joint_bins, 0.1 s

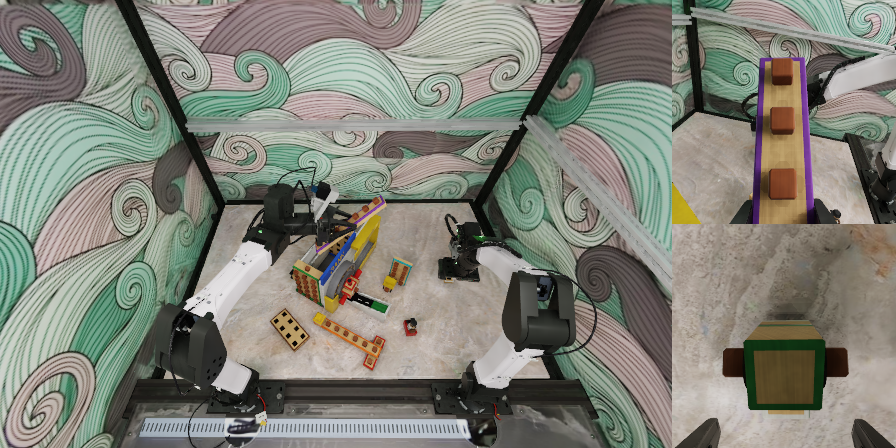R joints -5 99 66 -46 0 0, 345 -334 53, 19 -2 -98, -9 -100 0, 75. L joints -21 87 75 -1 63 1, 329 23 357, 12 -99 -10, -98 -13 17, 31. Camera -116 52 876, 65 1 -76, 0 -100 -1

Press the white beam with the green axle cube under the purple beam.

128 129 127 129 128 128 200 128 128 128 128 128 128 0
